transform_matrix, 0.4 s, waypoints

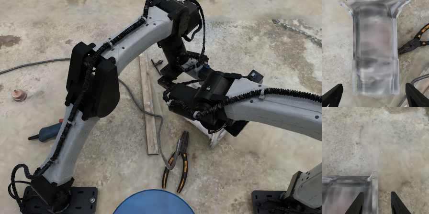R 213 -154 151, 46 -46 -76, -69 -72 2, 39. L 305 -42 120, -35 -37 -86, -72 70 -1, 94. Camera -107 26 775, 47 2 -88, 2 -100 -1
right matrix: 0.560 -0.691 0.457 0.213 -0.515 -0.723 -0.462 -0.154 0.649 0.024 -0.760 0.151; gripper: 0.039
left matrix: -0.603 -0.718 -0.348 0.305 -0.613 0.696 -0.374 -0.042 0.510 -0.012 -0.860 0.120; gripper: 0.094

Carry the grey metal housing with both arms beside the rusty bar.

right matrix: 0.551 -0.691 0.468 0.215 -0.530 -0.723 -0.443 -0.150 0.644 -0.004 -0.765 0.120; gripper: 0.038
left matrix: -0.594 -0.727 -0.345 0.304 -0.631 0.687 -0.360 -0.040 0.499 0.004 -0.867 0.093
